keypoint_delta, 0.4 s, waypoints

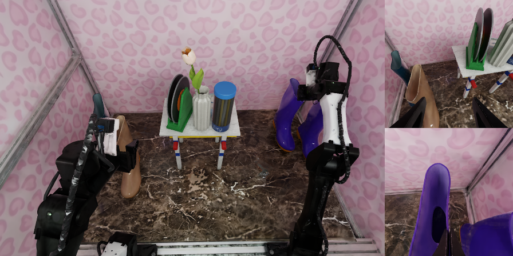R 489 621 709, 10 69 72, 99 -6 -8, 3. L -205 476 346, 18 34 92, 98 0 -20, 63. Camera 892, -2 77 64, 100 2 0

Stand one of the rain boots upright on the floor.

R501479500507478518498478519 L501499500503503499494502500
